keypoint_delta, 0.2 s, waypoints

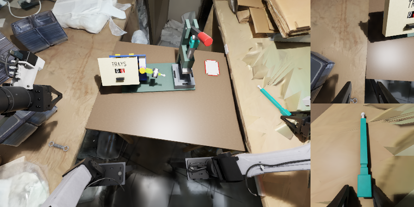R 572 525 181, -34 70 63, 90 3 44, 37. L -318 371 193, 4 85 53, 100 0 -8, 40. Camera 599, 1 91 41, 100 -1 0

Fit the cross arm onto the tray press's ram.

R500496505504510494512505498 L500500500506500500497500501
